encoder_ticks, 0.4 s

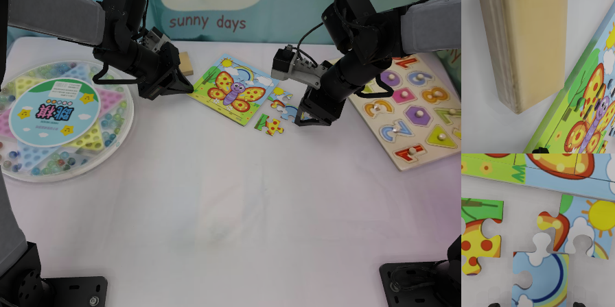R joints 21 103 61 -31 -13 -40, 329 -135 25, 17 33 -93, 89 -45 0, 50. L joints -15 119 73 -19 38 -35, 403 96 17, 14 -66 -73, 14 -72 68, 0. Camera -61 44 533, 50 -5 -86, -5 -100 3
2290,3220,2747,1691,1895,1589,50,1874,3405,2881,1826,2476,1648,0

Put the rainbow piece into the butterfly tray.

2288,3236,2735,1717,1897,1598,50,1874,3406,2880,1818,2462,1641,0
